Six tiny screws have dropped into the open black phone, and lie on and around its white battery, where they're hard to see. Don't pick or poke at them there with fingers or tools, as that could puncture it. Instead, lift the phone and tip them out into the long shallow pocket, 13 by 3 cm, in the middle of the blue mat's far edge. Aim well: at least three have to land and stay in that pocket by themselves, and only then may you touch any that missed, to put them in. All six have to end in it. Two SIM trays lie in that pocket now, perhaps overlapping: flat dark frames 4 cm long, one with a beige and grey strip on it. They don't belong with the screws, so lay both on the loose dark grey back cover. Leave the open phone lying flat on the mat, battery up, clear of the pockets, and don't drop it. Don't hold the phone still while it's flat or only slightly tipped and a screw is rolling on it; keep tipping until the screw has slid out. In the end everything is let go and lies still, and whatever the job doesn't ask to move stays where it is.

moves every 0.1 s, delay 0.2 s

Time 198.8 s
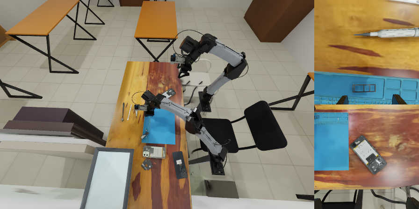C560 R536647395457590503506500600092 L475707344456590503495495600048

hold
L501507499499500499500
L501513499499500497500
L503521498498500496500
L503526497497500496500
L504525497497500496500
L504524497497500496500
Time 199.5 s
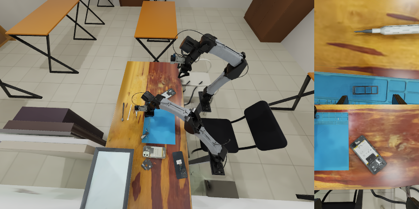C560 R536647395457590503506500600092 L475711344459591501495497600048

L503521497498500497500
L503517498498500497500
L503512498
L502511498
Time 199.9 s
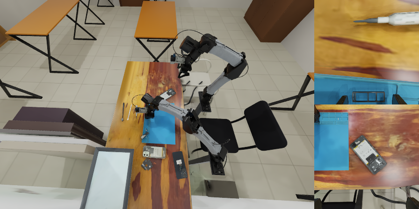C560 R536647395457590503506500600092 L476718343462593498495500600048

L502507498
L502506498
L503507497
L503507497
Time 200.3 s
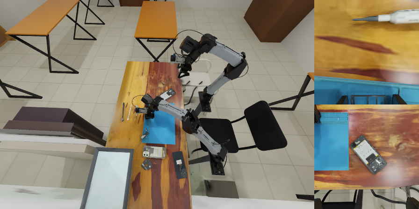C560 R536647395457590503506500600092 L476719343462593498495500600048

L503507497
L503507497
L503506498
L503504498
L503504498
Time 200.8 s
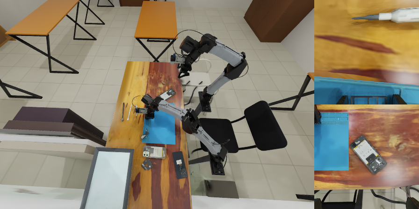C560 R536647395457590503506500600092 L476720343462593498495500600048

L503504498
L503504497
L503504498
L503504498
L503503498
L503503498
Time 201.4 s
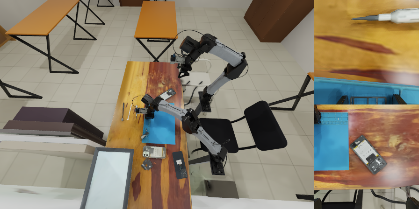C560 R536647395457590503506500600092 L476720343462592498495500600048

L503503498
L503503498
L502503498
L501503499
L501503499
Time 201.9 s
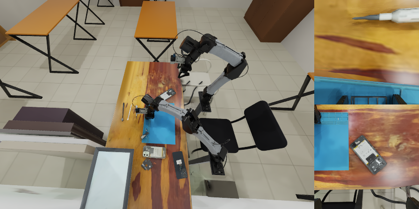C560 R536647395457590503506500600092 L476720343462592498495500600048

L501503500
L501503500
L501502500
L501503500
L501502500
L501502500
L501502500
L501502500
L501502500500500499495
L501502500500500499495
L501501500500500499493
L500501501500500500493
L500500501500500500493
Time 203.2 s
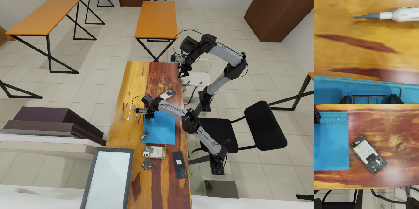C560 R536647395457590503506500600092 L477720343463593498495500600043

L499500500500500500493
L497493501501500502493
L496485502502500503495
L495477503503500504495
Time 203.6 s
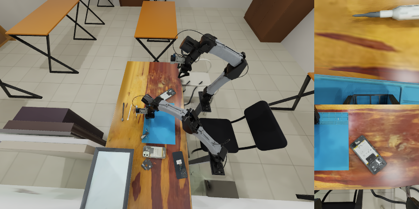C560 R536647395457590503506500600092 L477720343463593498495500600037

L494468504504500506506
L505462490504500505500
L515456476504500505500
L527455459504501505500
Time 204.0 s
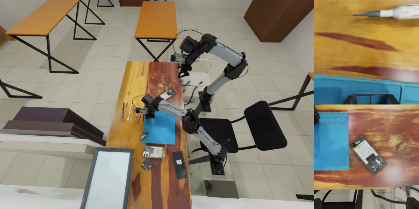C560 R536647395457590503506500600092 L478720342464593497495501600037

L537453445503501504500
L533453441505501508500
L529452440505500510500
L528454441505501510500
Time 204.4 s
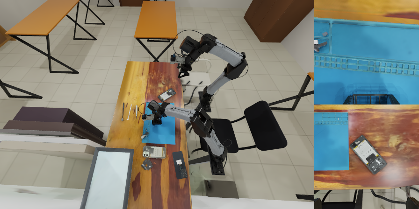C560 R536647395457590503506500600092 L494719326469595495495504600037

L528459442505502509500
L529464441505502509500
L529469441504502510500
L529474442504503510500
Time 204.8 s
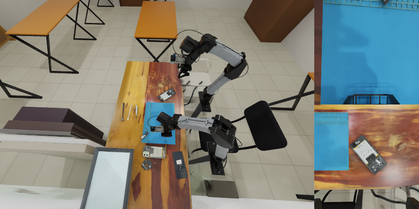C560 R536647395457590503506500600092 L510714302471596494493504600037

L528479443503504510500
L527489444503504510500
L525497446503505511500
L515502460502506510500
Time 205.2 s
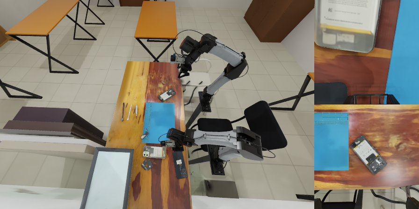C560 R536647395457590503506500600092 L527714279472596494491503600037

L505503474501507510500
L492498489501507511500
L489494494501505510500
L490494495500503508500
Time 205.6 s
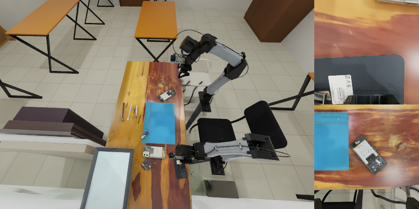C560 R536647395457590503506500600092 L537720265471596497492501600037

L491494495499501506500
L492494496499501505500
L492494496499500505500
L492494496499500505500
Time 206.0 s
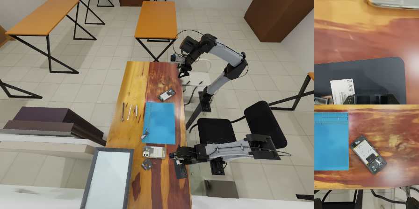C560 R536647395457590503506500600092 L537720265467594498495500600037

L492494496499500505500
L492494496499500505500
L492494496499500505500
L492493496499500505500
L492493496500500505500
L492493496500500505500
L492494496499500505500
L492494496499499505500
L492494496499499505500
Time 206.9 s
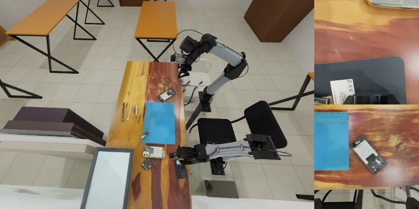C560 R536647395457590503506500600092 L537720265467594499496500600037

R496510501500498501500 L492494496499499505514
R492519503500496502500 L492494496499499505511
R486539504500489504500 L489487496499499508506
R482552504500483507500 L486481494498499511500
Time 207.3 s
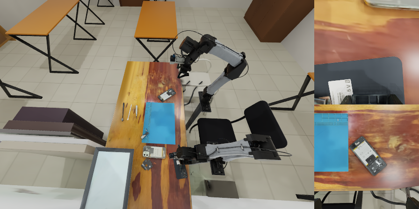C560 R535648395456590503505499600092 L537720265467594500496498600045

R483562503499476509500 L483472494498499515500
R484565500499471510500 L479464494498499518500
R485565497499467512500 L478454495498499516518
R484564495499464513500 L482449495498499511518
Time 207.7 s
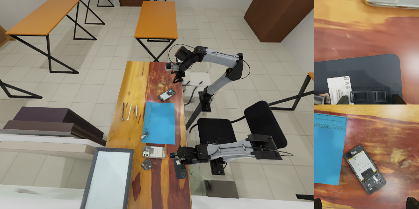C560 R527667399448586497491497600092 L537719266464593501496498600048

R485568493499464512500 L480437495498499507528
R487572492498465512500 L474424495498499508520
R492565491498471510500 L472427495498499511516
R495557491497476509500 L474437495498499513508
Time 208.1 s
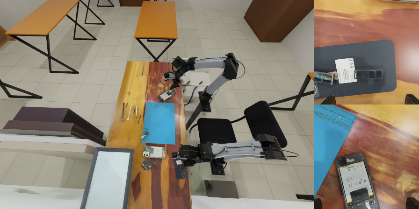C560 R520690401440578482461492592092 L541711265472596500496498600080

R497538491497484507500 L478449495498499513500
R500525493497490504500 L479456495498499513500
R501510494497495503500 L478462495498499514500
R501504496497497502500 L478466495498499514500
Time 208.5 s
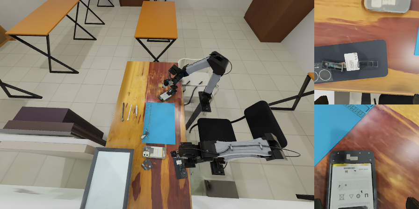C560 R518709400440574468443489582092 L540700265475597500496499600092

R502502497497499501500 L480469495498499514500
R502502498497499501500 L480470495498499514500
R502502498497499501500 L480470495498499514500
R502502498497499500500 L480470495498499514500
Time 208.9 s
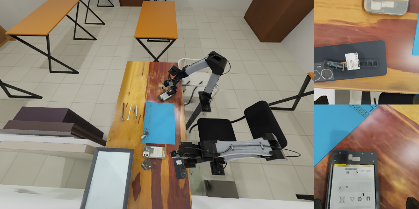C560 R518710400440573467441488580092 L540699266475597500496499600092

R501502498497499500500 L483475495498499512500
R501502498 L489485496498499507500
L495494498499500503500
L497497499
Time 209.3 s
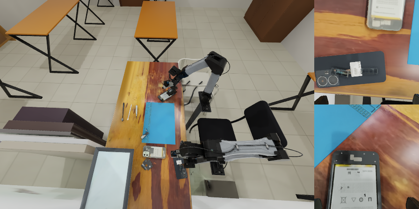C560 R518710399440572465441489580092 L536692265465594499495499600092

L498498500
hold
hold
hold
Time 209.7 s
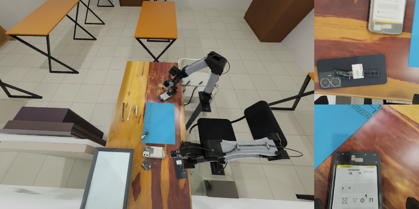C560 R518710399440572464441490580092 L535691264464593498495500600092

hold
R501506500499501498500
R503512500499501496500
R504518499498501495500
R504519499498501494500
R504517500498501495500
R503515500498501495500
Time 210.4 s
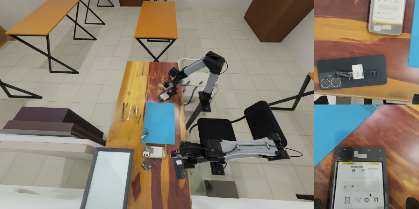C560 R519714398443573462440494580092 L535691264463593498495500600092

R503511501499501496500
R502508501
R500504501
R500503501501500499500
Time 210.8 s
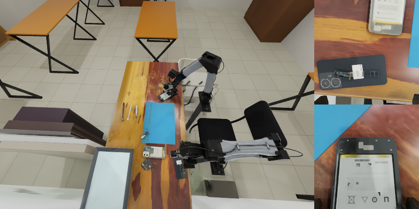C560 R521719397447575460440500580092 L535691264463593498495500600092

R500502501
R500502502
R500501502
hold
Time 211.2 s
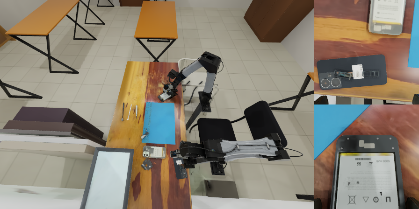C560 R521720397447575460440501580092 L535691264463593498495500600092

hold
hold
hold
hold
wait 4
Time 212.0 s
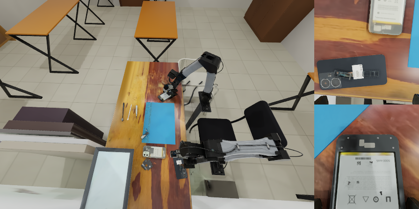C560 R521720397447575460440500580092 L535691264463593498495500600092

hold
R499501501500501499474
R499501501500501499474
R499501501500501499488
R500500500500501500491
R497493502501501502491
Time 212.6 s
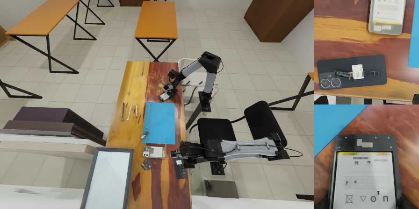C560 R521720398448575460440500580076 L535691264463593498495500600092

R495487503502501504491
R493478504504501506490
R491470505505500509490
R489464492504503509490
R488461477502505508490
R488466450499512504490
